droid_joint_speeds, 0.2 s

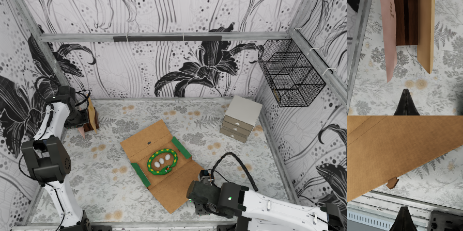R joints 68 56 44 -63 9 61, 92 -146 112, 24 18 -95, 13 -98 -16, 0. L joints 12 118 107 -63 -1 -6, 453 409 144, 28 12 -95, 32 -95 -2, 0. Camera -117 -38 910, 63 0 -78, -1 -100 0

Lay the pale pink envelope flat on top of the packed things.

[-0.02, 0.00, 0.00, -0.02, 0.02, -0.02, 1.00, 0.02, -0.02, 0.08, 0.38, -0.01, -0.01, 1.00]
